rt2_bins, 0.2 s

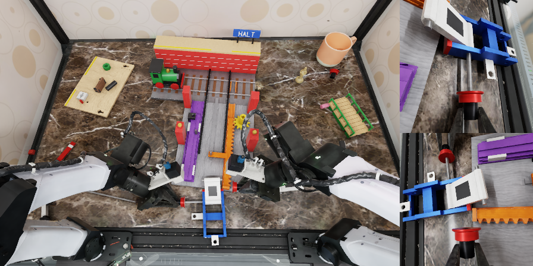R 144 -93 70, -9 59 -80, 98 -11 -19, 16. L 114 98 23, -29 -74 -61, -89 -2 45, 15. Camera -3 5 702, 43 3 -90, 1 -100 -3

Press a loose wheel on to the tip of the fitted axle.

0 120 128 118 128 128 134 255 128 128 128 128 128 128 254
